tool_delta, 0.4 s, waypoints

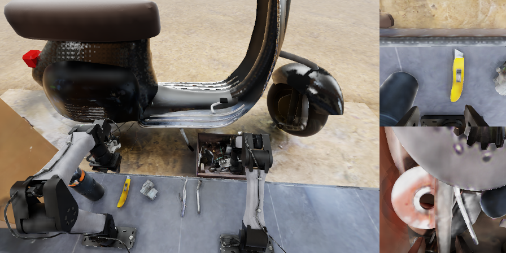R 252 949 449, 1 98 -19, -3 19 98, 34. L -335 685 335, 0 100 -5, 100 -1 -6, 52. Camera 974, 0 76 65, 100 0 0

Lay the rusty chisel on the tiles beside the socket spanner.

R498501504499501502501 L500500500500499500501
